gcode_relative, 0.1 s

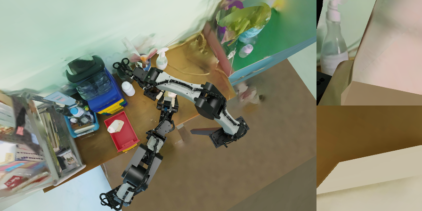R 381 -64 16, -2 0 -100, 49 -87 -1, 60. L 320 -119 103, 77 -64 1, -64 -77 9, 55. Camera 189 23 928, 13 -7 -99, -48 -88 0

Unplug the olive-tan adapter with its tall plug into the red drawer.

T1 G91 G1 X0.0 Y0.0 Z0.8 A0.0 B0.0 C0.0 S19.4
T2 G91 G1 X0.0 Y0.0 Z0.0 A0.0 B0.0 C0.0 S14.4
